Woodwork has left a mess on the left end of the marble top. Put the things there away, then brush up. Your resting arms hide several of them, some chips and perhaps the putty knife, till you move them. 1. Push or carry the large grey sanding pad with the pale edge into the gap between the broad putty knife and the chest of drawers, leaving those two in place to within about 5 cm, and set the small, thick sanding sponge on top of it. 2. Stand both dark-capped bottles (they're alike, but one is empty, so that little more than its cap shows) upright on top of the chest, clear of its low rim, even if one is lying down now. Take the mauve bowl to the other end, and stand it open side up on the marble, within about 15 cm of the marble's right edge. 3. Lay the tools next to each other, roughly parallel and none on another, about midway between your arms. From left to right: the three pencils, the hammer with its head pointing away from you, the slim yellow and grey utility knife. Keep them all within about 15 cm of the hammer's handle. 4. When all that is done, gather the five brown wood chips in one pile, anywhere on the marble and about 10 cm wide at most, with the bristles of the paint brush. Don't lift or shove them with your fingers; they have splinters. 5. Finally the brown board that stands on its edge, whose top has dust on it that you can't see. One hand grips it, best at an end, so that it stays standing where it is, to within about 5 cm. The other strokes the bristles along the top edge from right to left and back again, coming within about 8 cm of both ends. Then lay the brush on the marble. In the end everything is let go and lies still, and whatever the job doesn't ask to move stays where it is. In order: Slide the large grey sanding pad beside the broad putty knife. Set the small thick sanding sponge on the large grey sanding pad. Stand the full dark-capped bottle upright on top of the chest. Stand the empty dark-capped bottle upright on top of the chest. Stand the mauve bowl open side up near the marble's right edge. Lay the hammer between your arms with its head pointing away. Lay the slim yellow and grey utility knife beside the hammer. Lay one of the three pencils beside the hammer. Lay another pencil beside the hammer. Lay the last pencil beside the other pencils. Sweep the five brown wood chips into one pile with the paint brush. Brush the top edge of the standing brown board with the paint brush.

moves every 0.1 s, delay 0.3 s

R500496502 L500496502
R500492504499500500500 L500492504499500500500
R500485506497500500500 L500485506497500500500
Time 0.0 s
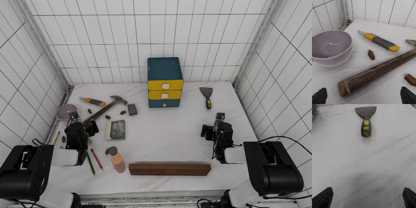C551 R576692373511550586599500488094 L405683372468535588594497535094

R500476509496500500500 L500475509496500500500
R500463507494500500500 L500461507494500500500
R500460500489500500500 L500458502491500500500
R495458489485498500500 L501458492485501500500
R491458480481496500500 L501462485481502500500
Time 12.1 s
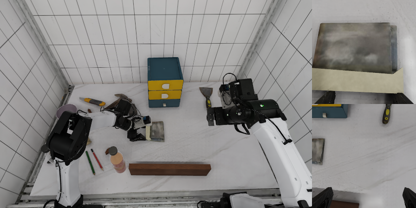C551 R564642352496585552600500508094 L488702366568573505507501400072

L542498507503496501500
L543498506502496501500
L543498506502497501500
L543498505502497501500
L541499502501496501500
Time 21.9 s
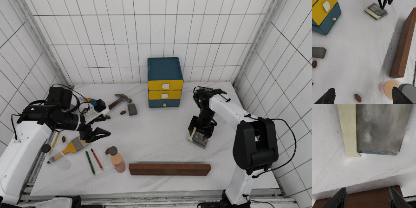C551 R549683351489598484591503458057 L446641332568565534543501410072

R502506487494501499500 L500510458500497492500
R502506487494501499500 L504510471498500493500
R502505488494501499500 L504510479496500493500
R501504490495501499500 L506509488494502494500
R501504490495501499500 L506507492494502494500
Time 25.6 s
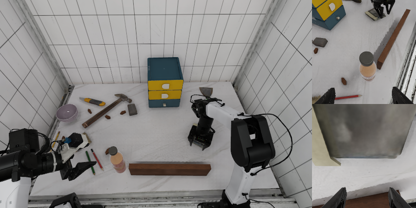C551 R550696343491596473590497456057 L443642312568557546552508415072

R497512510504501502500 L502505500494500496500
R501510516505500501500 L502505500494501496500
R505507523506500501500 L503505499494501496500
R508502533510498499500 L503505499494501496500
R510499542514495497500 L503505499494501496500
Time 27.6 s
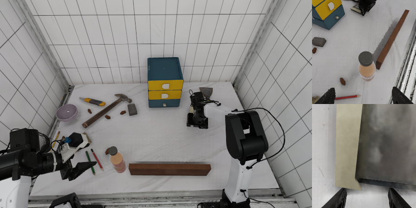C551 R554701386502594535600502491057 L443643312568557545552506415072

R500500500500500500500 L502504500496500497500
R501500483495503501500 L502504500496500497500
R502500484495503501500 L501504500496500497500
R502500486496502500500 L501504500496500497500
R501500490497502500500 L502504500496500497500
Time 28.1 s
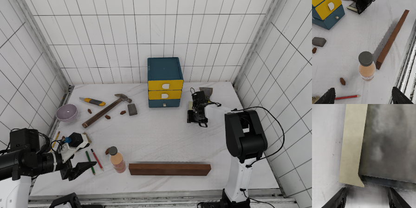C551 R555701390501591542600501495057 L443643312568557545552506415072

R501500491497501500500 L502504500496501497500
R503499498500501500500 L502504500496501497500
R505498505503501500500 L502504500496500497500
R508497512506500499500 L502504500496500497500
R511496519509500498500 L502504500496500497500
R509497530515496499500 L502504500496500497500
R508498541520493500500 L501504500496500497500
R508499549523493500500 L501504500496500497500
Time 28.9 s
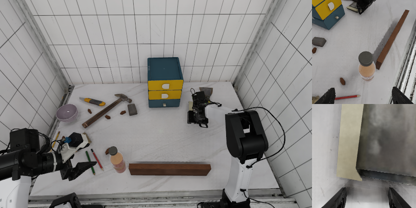C551 R555701389501591541600501494057 L443643312568557545552506415072

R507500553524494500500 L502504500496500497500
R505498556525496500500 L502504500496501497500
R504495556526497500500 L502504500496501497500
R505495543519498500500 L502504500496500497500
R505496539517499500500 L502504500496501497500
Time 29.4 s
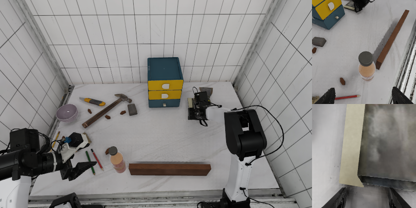C551 R556701403499580560600501501057 L443643312568557545552506415072

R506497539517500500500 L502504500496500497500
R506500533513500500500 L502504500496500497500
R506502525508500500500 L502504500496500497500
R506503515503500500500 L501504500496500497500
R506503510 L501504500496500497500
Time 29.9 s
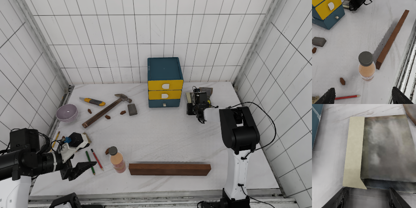C551 R556701416498566575600501502057 L443643312568557545552506415072

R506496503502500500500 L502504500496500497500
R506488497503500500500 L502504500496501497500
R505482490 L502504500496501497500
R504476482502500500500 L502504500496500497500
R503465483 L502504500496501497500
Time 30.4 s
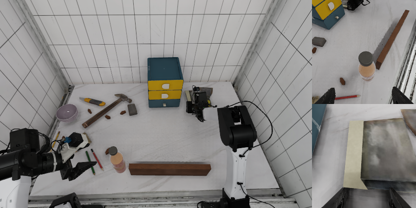C551 R556701417498566576600501502057 L443643312568557545552506415072

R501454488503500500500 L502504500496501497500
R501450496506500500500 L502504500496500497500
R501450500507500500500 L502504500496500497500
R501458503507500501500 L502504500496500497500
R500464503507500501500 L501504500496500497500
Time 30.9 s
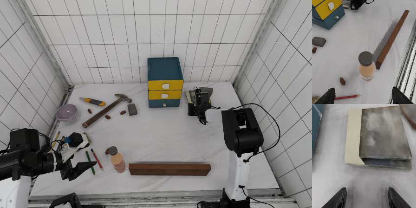C551 R557696409499570572600500502057 L443643312568557545552506415072

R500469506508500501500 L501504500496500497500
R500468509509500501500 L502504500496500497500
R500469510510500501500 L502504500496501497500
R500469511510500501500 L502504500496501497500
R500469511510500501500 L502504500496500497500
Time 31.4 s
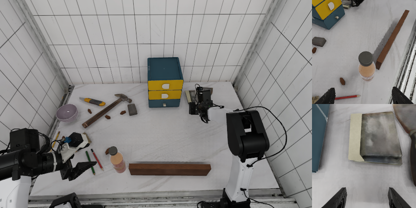C551 R558692407499571570600500502057 L443643312568557545552506415072

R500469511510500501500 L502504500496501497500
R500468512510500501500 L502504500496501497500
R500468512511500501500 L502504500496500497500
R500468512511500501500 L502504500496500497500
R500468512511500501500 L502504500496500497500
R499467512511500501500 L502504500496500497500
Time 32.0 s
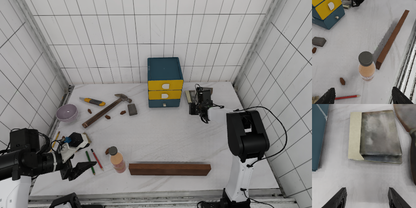C551 R558693407499572569600500502057 L443643312568557545552506415072

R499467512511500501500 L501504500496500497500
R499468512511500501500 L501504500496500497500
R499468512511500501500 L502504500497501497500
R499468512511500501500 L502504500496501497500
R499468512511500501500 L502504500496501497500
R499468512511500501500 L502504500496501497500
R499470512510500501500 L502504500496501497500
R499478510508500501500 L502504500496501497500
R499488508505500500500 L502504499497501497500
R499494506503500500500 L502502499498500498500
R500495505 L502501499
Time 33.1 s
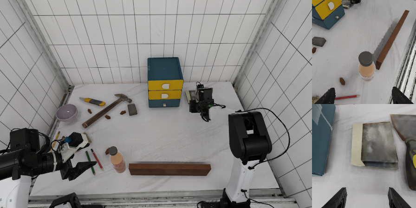C551 R557686408498567574600500502057 L443643312569557544552503415072

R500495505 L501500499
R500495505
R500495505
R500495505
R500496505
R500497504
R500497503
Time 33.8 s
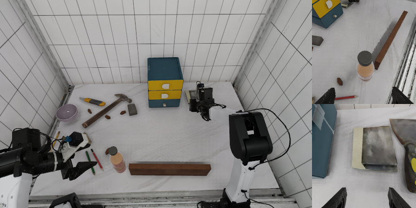C551 R557686409498566575600500502057 L443644312570557543552502414072

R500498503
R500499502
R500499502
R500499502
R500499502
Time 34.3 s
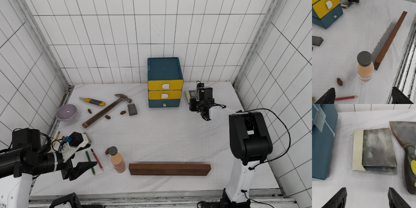C551 R557685409498565576600501502057 L443644312570557543552502414072

R498494498
R496489494502499500500
R494484480501500500505
R492482466500500500505
R487483447498500501511
R482487436496499501509
R469493433493498503507
R458498436491497503500
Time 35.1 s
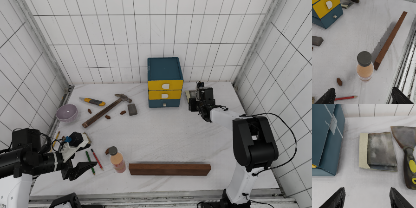C551 R554677402496562578600501505064 L443644312570557543552502414072

R443503454490496504500
R435508467488496504500
R433510478488498503500
R432506487489499502500
R432507494490500501500
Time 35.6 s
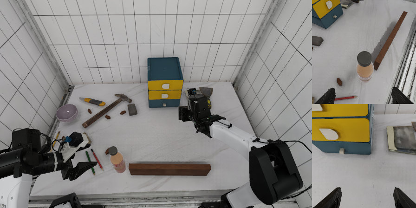C551 R531669381482563576598507517071 L443644312570557543552502414072

R433510498490500500500
R436515509491501499500
R437518517492501498500
R443526527492502497500
R447532532493503496500
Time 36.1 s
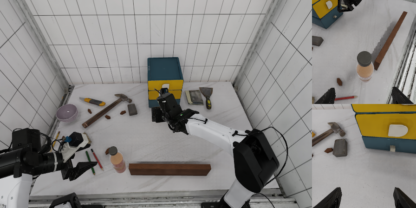C551 R497664379471566570595515526071 L443644312570557543552502414072

R457539528493503495500
R465544523493502495500
R479545515493502494500
R488544511494502495500
R497539506495502495500
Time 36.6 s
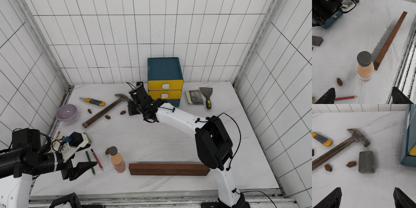C551 R470671392468567567595518527071 L443644312570557543552502414072

R500535504496502495500
R502527503496502496500
R502521503497502497500
R503518502498502497500
R503518502497502497500
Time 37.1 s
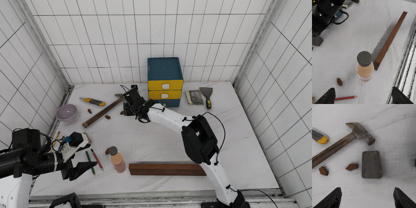C551 R468678394470570565595517526071 L443644312570557543552502414072

R503518501497502497500
R503518501497502497500
R504519501497502497500
R504519501497502497500
R504519501497502497500
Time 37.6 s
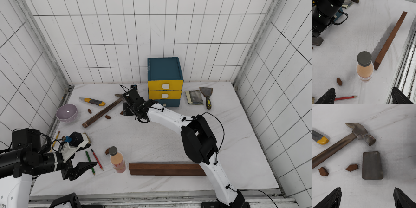C551 R467678395469569565595517526071 L443644312570557543552502414072

R504519501497502497500
R504519501497502497500
R504518501497501497500
R504514501498501497500
R503506501
R503501501
R503500501
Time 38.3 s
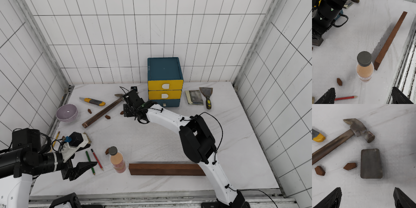C551 R467682395471571564595516526071 L443644312570557543552502414072

R504502501
R504502501
R504502500
R504502501
R504502501
R504502501
R504502500
R504502501
R504502501
R502503506501500499500
R501504512503500499500
R498516518503499500494
R494527522503498500494
R495533523503498500500
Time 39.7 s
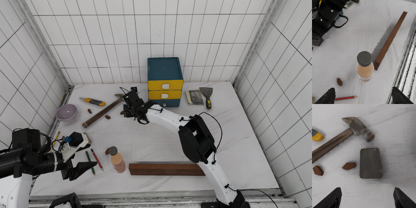C551 R467683395471571564595516526071 L443644312570557543552502414072

R495532522502498500500
R495521517502498501500
R493509513503498502500
R494503509503497502500
R494502508503497502500
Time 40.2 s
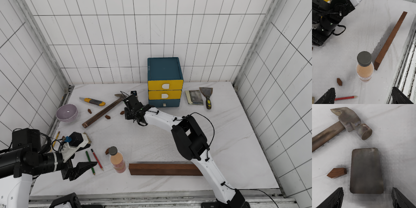C551 R466697401473572564596514525066 L443644312570557543552502414072

R495506507503497502500
R496510507502498501500
R497511506
R498513505
R499510504500498500460
